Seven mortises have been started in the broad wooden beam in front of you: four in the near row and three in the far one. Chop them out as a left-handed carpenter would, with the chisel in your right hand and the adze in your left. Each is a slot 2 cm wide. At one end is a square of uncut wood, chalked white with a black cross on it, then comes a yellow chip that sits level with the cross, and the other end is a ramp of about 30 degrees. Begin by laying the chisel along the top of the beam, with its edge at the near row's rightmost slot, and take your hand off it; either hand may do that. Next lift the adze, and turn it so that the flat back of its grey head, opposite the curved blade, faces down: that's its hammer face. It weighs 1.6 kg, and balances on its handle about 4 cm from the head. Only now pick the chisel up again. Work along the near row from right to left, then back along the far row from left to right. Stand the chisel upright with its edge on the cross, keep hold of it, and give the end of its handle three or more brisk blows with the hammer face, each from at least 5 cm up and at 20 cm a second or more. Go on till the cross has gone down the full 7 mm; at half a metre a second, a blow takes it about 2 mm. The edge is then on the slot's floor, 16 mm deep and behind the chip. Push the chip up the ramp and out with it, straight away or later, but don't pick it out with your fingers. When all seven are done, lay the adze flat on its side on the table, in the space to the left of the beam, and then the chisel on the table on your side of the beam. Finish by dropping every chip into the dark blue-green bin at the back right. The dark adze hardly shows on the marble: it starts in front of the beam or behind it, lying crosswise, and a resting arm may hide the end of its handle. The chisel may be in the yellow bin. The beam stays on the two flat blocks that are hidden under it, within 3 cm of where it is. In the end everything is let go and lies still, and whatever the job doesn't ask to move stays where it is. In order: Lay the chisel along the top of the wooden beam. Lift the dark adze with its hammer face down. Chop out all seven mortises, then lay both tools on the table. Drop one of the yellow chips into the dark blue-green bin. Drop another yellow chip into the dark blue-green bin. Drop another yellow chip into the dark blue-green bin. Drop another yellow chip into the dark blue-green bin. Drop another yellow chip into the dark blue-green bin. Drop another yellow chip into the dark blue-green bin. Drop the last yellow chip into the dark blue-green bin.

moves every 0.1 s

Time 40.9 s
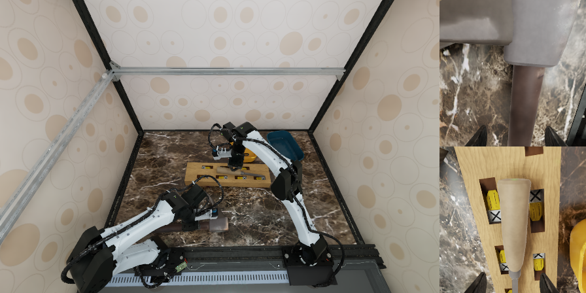C550 R518689373491600501517501599051 L475706311516599505512503401054

L506503492496507502500
L505501494497506501500
L503500495497504501500
L502497496498503500500
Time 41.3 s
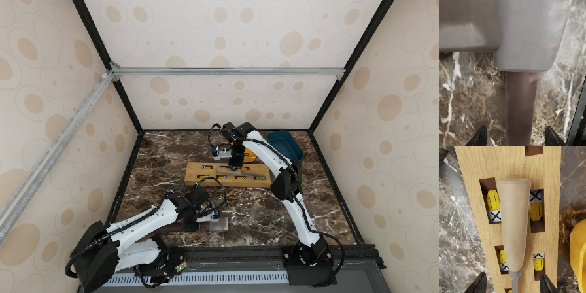C550 R518689373491600501517501599051 L476708310514599503508502400054

L502497496
L502497496
L501496496
L500497496
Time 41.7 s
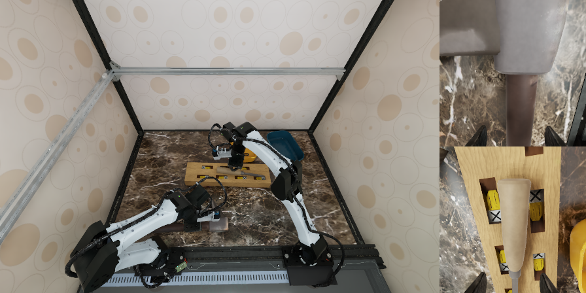C550 R518689373491600501517501599051 L477707310515599503507502400054

L499498496
L498500496
L498501497
L498501498
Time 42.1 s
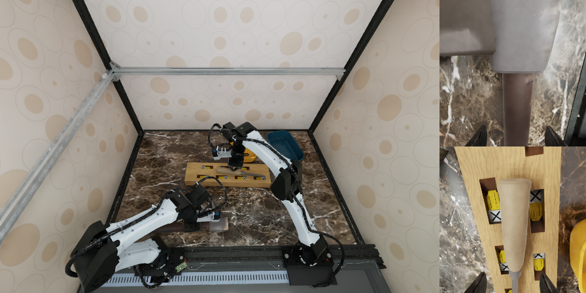C550 R518689373491600501517501599051 L477707309515599501506500400054

hold
hold
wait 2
L502503500
L503505500
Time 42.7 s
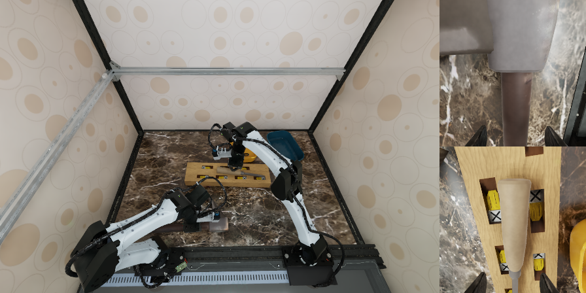C550 R518689373491600501517501599051 L476707309515599500506500400054

L504507501
L504508502
L505510502
L504510501
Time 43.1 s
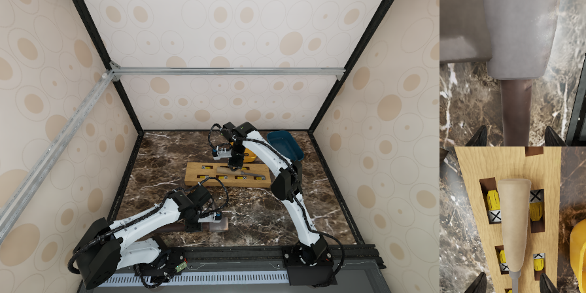C550 R518689373491600501517501599051 L478708309515599500504500400054

L503512500
L502513500
L501513500
L501513500
